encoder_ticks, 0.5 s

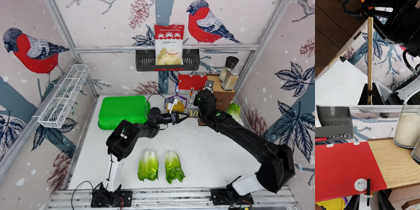R joints 29 85 72 -5 44 14, 440 -198 314, 93 -28 -24, -29 -96 0, 28. L joints -34 121 69 66 53 -55, 361 -100 222, 4 -99 13, -72 6 69, 5. Camera -130 67 884, 66 0 -75, -2 -100 -1
2377,3020,2865,1987,2554,2205,28,1664,3428,2829,2798,2653,1427,5

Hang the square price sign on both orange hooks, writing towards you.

2377,3021,2865,1987,2553,2205,0,1662,3426,2820,2806,2651,1432,0
